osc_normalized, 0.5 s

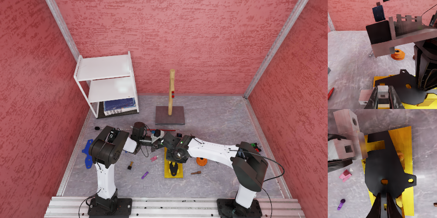R 225 1 62, 20 13 -97, -13 -98 -16, 8. L 302 33 84, -1 -98 -18, -100 1 0, 16. Camera -116 57 901, 63 0 -77, 1 -100 1

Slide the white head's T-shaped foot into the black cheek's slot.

[0.000, 0.000, 0.000, 0.000, 0.000, 0.000, 0.83, 0.001, -0.001, -0.007, 0.005, -0.001, 0.003, 1.00]
